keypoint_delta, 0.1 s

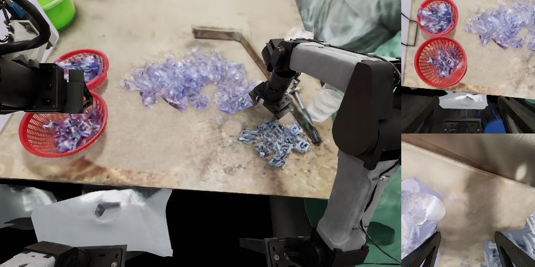R 241 544 379, 7 100 3, 62 -2 -79, 84. L -244 288 216, -2 90 44, 100 1 4, 92. Camera 558, 3 89 46, 100 -3 0

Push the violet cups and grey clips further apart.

R502496498493499504500502498 L500500500505500500496500500
